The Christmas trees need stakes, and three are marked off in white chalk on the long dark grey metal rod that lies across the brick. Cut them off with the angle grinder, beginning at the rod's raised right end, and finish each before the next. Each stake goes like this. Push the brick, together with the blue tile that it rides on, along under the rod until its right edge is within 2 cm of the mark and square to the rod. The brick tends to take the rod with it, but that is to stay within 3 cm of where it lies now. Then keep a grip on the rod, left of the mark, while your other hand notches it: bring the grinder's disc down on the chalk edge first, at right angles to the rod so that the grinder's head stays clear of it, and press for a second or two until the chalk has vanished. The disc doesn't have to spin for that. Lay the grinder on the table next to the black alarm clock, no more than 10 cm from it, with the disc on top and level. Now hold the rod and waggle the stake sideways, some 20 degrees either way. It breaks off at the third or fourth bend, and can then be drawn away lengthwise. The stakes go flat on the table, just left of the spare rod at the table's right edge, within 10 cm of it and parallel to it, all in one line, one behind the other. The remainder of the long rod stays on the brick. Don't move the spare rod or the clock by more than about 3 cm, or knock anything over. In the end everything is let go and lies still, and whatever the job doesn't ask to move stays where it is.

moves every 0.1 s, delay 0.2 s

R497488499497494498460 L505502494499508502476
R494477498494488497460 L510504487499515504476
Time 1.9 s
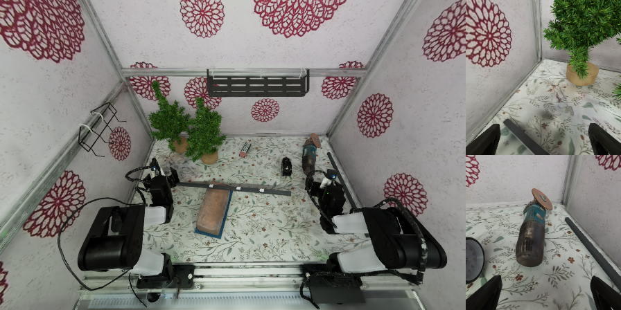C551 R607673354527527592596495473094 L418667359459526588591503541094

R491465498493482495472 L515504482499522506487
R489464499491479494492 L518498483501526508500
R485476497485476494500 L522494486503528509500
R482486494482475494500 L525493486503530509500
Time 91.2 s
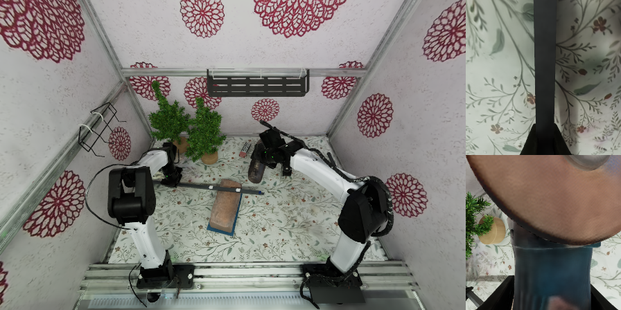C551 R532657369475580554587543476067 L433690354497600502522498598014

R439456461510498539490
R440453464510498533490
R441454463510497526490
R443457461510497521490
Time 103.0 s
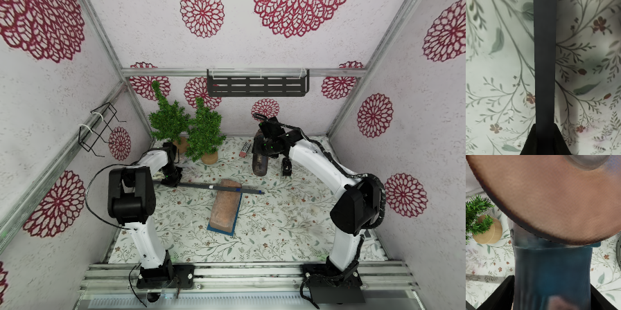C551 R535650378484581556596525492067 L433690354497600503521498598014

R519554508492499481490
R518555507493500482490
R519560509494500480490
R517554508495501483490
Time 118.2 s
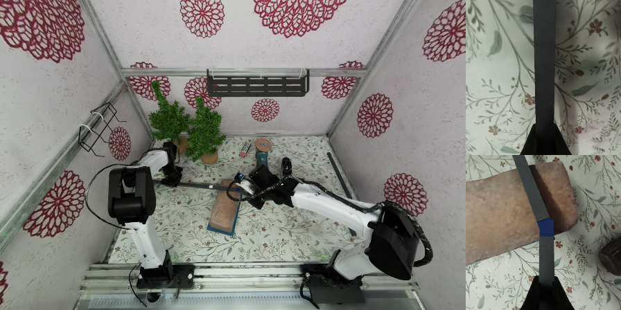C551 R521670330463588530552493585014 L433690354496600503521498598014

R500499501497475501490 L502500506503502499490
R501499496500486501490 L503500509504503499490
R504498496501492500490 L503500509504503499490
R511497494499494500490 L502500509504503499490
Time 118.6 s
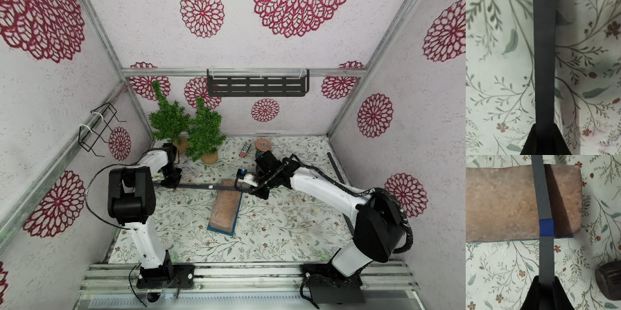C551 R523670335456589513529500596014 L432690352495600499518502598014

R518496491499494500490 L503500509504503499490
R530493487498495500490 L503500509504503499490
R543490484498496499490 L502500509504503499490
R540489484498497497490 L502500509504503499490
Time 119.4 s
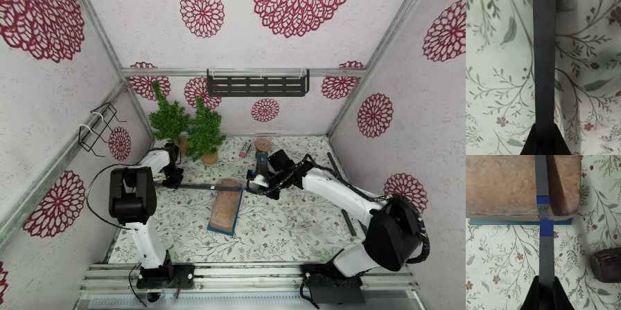C551 R532668333454588511524500597014 L434690351496600498519502598014

R505493495 L496501511505503500490
R503492496 L496501510505503500490
R502492498 L496501510505503500490
R501495499 L496501510504503500490
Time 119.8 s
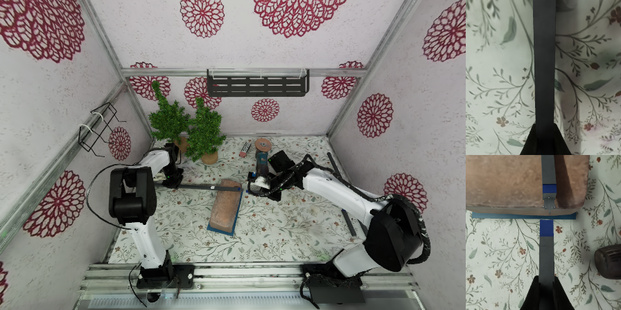C551 R534669331456589509522501598014 L434690351496600499519502598014

L496501511504503500490
L496501511504503500490
L496501511504503500490
L496501511504503500490
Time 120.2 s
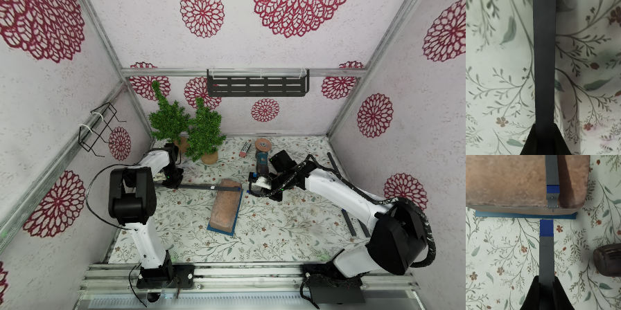C551 R534667331456589509521500598014 L434690351496600499519502598014

L496501511504503500490
L496500511504503500490
L496501511504503500490
L496501511504503500490
L496501511504503500490
R513502503500506501490 L496501511504503500490
R528505506501511502490 L496500511504503500490
R535507507502514502490 L496500511504503500490
R538508507503516502490 L496501511504503500490
R536507509504516502490 L496501511504503500490
R533507509503515502490 L496500511504503500490
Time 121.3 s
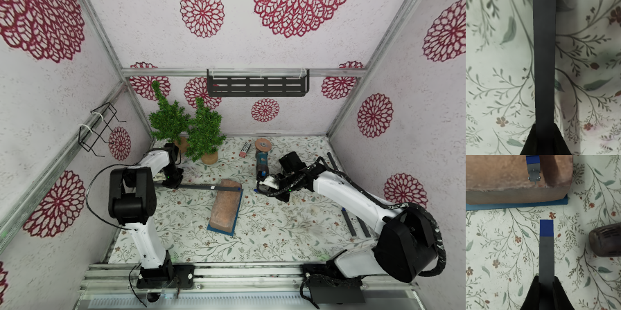C551 R543669332456589514532501595014 L434690351496600499519502598014

R535508511504516502490 L496501511504503500490
R536508512504517502490 L496501511504503501490
R534508510504516501490 L496501511504503501490
R535507511504516501490 L496501511504503500490
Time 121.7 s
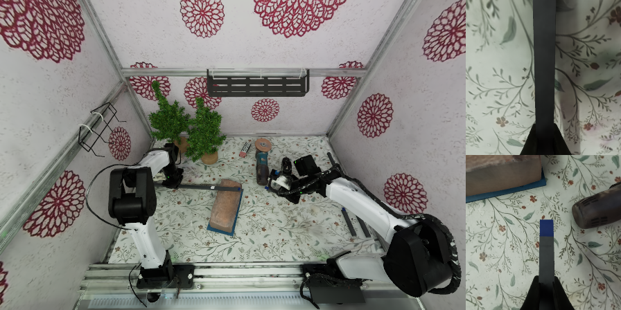C551 R555671333457587523547500588014 L434690351497600499519502598014

R537507511504516501490 L496500511504503500490
R538508511504515501490 L496501511504503501490
R539509511504516501490 L496500511504503501490
R538509510504515502490 L496501511504503500490
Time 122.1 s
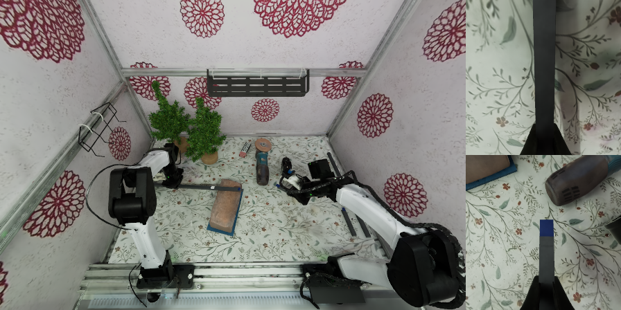C551 R568673335461586533562499578014 L434690351497600499519502598014

R537508510504514502490 L496501511504503500490
R538507510504515502490 L496500511504503500490
R538507511505515502490 L496501511504503501490
R535507510505514502490 L496501511504503501490
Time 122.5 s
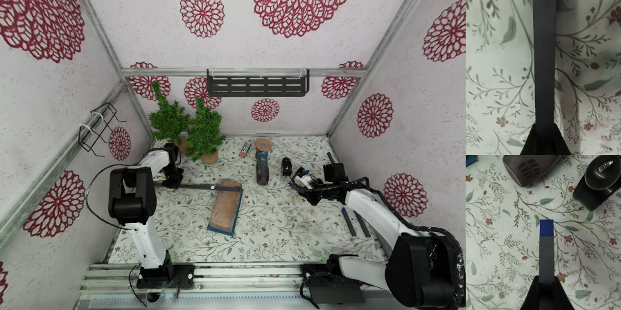C551 R581676337466585541575498566014 L434690351497600499519502598014

R537508510504514502490 L496501511504503501490
R538508511504515502490 L496501511504503500490
R537509511504514502490 L496501510504503501490
R537513510503515502490 L496501511504503501490
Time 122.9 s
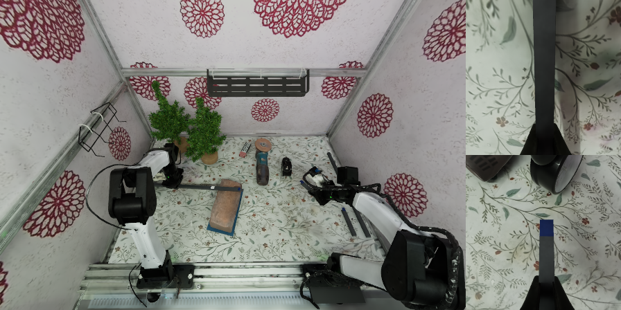C551 R594678339473583549585497552014 L434690351497600499519502598014

R538514509502515502490 L496501511504503501490
R535513509502514502490 L496500511504503501490
R537512510503515502490 L496501511504503501490
R538512510503515502490 L496501511504503500490
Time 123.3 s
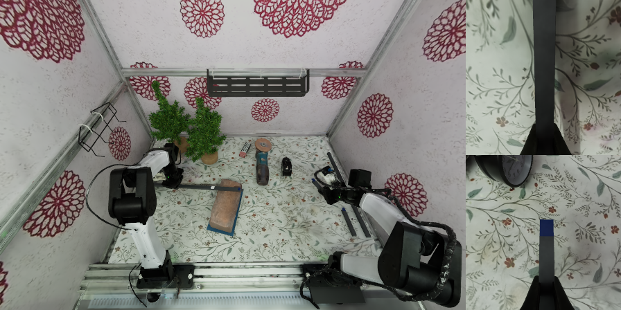C551 R607680341481581555593497537014 L434690351497600499519502598014

R540513510503515502490 L496500511504503501490
R542515510503516502490 L496501511504503501490
R540515511503515502490 L496501511504503501490
R537512513504514501490 L496501511504503501490
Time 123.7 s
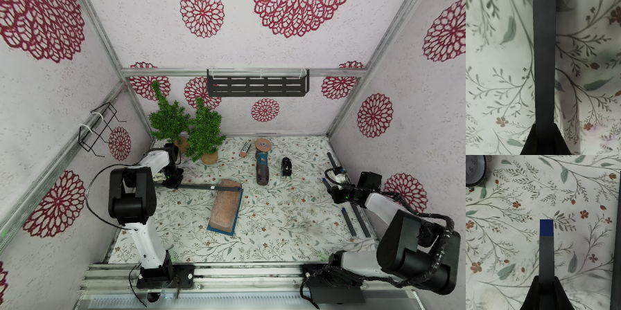C551 R620684343488580559598499521014 L434690351497600499519502598014

R528508512504511500490 L496501511504503501490
R520509513504508499490 L496501511504503501490
R515511512504506499490 L496501511504503501490
R512515509503505499490 L496500511504503501490
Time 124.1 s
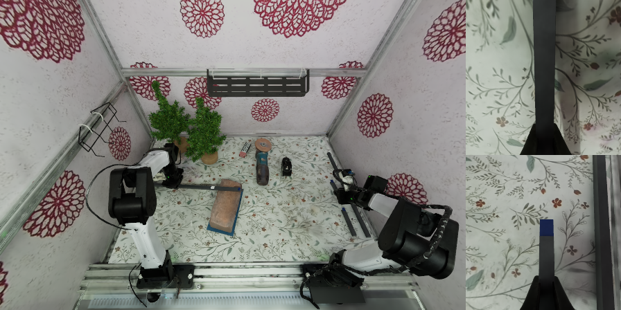C551 R629688343494579561600502508014 L434690351497600499519502598014

R511516506502505499490 L496500511504503501490
R508516503501505499490 L496500511504503501490
R506514502501504499490 L496501511504503501490
R505514501500503499490 L496501511504503501490
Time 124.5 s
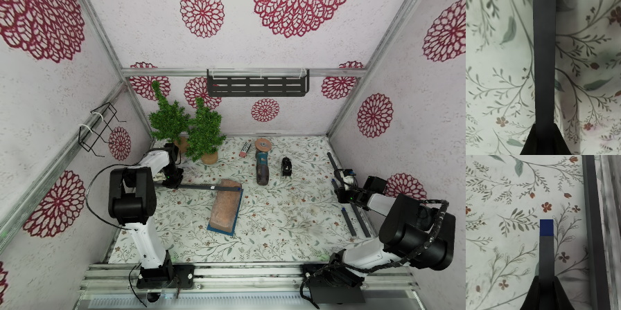C551 R631691346496577563600501504014 L434690351497600499519502598014

R505514501 L496501511504503501490
R504516500 L496500511504503501490
R504517499 L496501510504503501490
R503515498 L496501511504503501490
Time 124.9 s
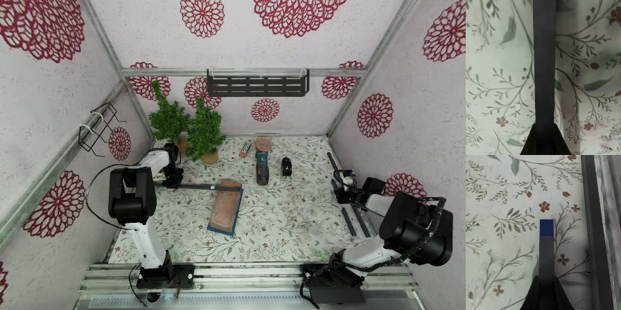C551 R632693347497577564600501504014 L434690351497600499519502598014

R503512499 L496501511504503501490
R504509499 L496501511504503501490
R503508499 L496501511504503501490
R503509498 L496501511504503501490
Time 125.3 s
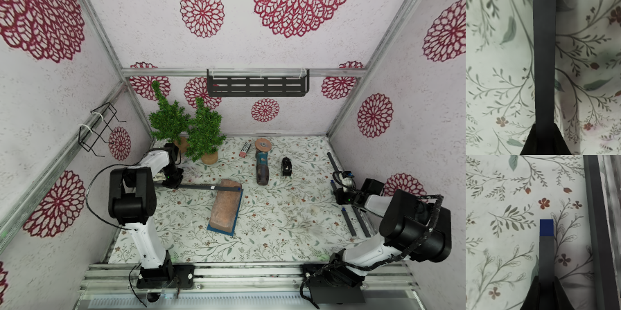C551 R632695346497576564600501503014 L434690351497600499519502598014

R503509498 L496501511504503501490
R502508498 L496501511504503501490
R502505499 L496501510504503501490
R502502500 L496501511504503501490
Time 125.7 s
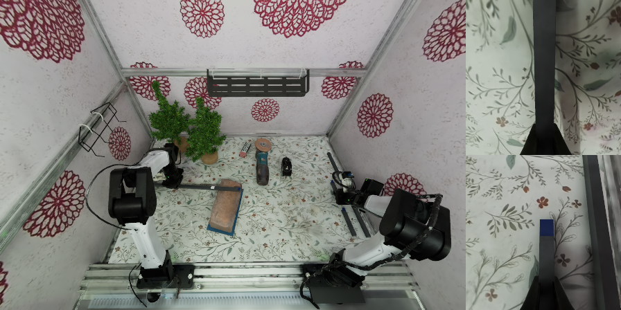C551 R632696346498577564600501503014 L434690351497600499519502598014

L496500511504503501490
L496501511504503501490
L496501511504503501490
L496501511504503501490
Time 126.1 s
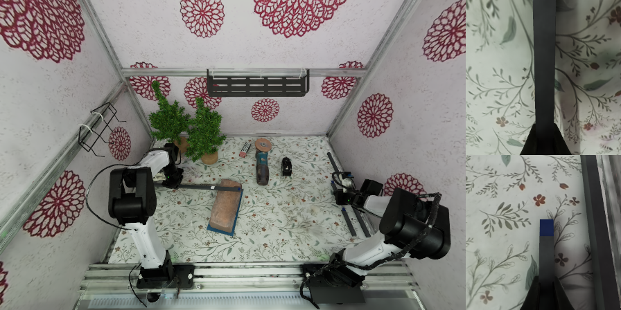C551 R633697346499577564600500501014 L434690351497600499519502598014

L496501511504503501490
L496500511504503501490
L496501511504503501490
L496501511504503501490
L496501511504503501490
R499501499500500500523 L496500511504503501490
R499501499500500500523 L496500511504503501490
R499501499499500500519 L496501511504503501490
R499501499 L496501511504503501490
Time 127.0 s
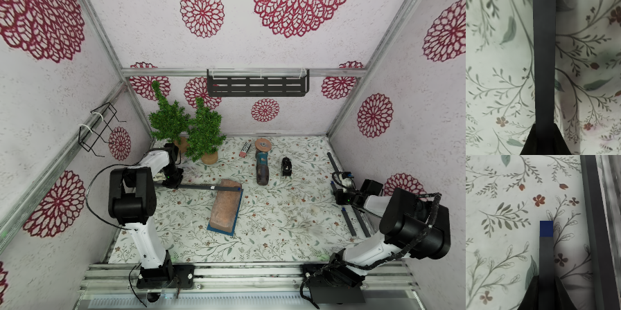C551 R633697346499577564600500501026 L434690351497600499519502598014

R499501499 L496501511504503501490
L496501511504503501490
R499486498 L496501511504503501490
R499471498 L496501511504503501490
R500461499 L496501511504503501490
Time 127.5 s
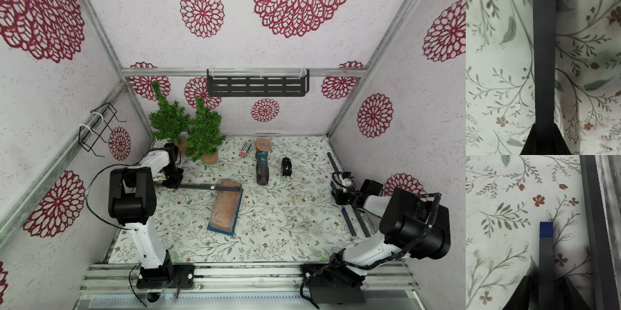C551 R633697346499577564600500501035 L434690351497600499519502598014

R487464500503495500534 L496501511504503501490
R473474498506491501534 L496501511504503501490
R464487493505488503518 L496501511504503501490
R453493492505485505500 L496501511504503501490
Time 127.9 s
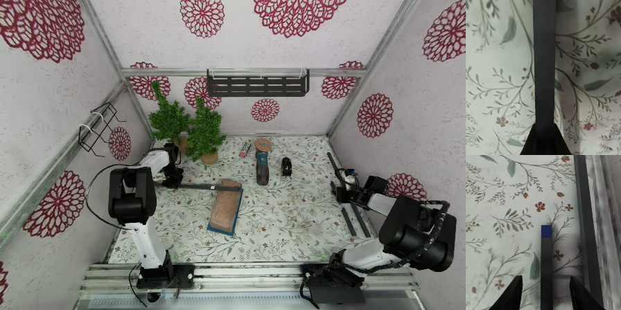C551 R632689345499578563600500501060 L434690351497600499519502598014

R452491494506483504500 L496500511504503501490
R456488496508484503500 L496501511504503501490
R455487497509483503500 L496501511504503501490
R454487497510483504500 L496500511504503501490
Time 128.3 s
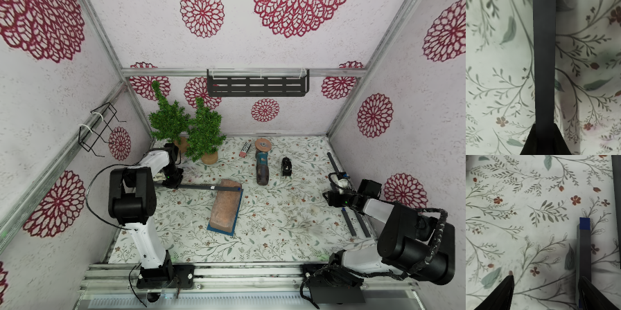C551 R620690341488577563599505513069 L434690351497600499519502598014

R457487498510484503500 L496501511504503501490
R456485499511483503500 L496501511504503501490
R455484499511483503500 L496501511504503501490
R458484500511484503500 L496501511504503501490
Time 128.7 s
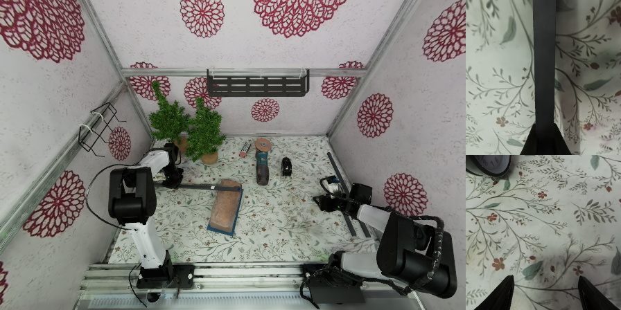C551 R607691338476575562596508526069 L434690351497600499519502598014

R457485499511484504500 L496501511504503501490
R456485498511484504500 L496501511504503501490
R458485498511485504500 L496501511504503501490
R456484498511485505500 L496501511504503501490
